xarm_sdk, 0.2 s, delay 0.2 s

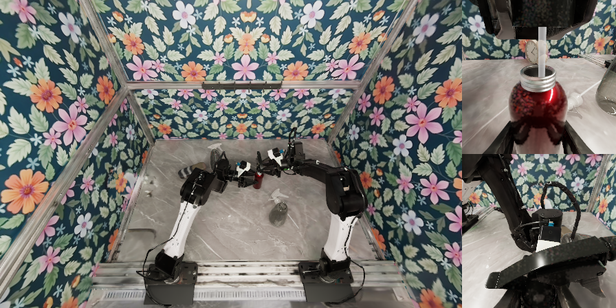R 406 -68 173, -3 99 -14, 100 3 1, 30. L 407 -61 75, -14 -99 -1, -99 14 2, 47. Camera -113 69 903, 64 0 -77, -1 -100 0
right.set_servo_cartesian([405.6, -68.4, 172.7, 177.4, -82.0, 94.3])
right.set_gripper_position(279)
left.set_servo_cartesian([407.0, -60.8, 74.6, 113.4, -88.5, -31.2])
left.set_gripper_position(433)

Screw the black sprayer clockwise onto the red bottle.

right.set_servo_cartesian([404.6, -69.8, 143.8, 190.9, -76.7, 80.7])
right.set_gripper_position(189)
left.set_servo_cartesian([407.2, -60.8, 74.4, 113.0, -88.5, -30.9])
left.set_gripper_position(354)
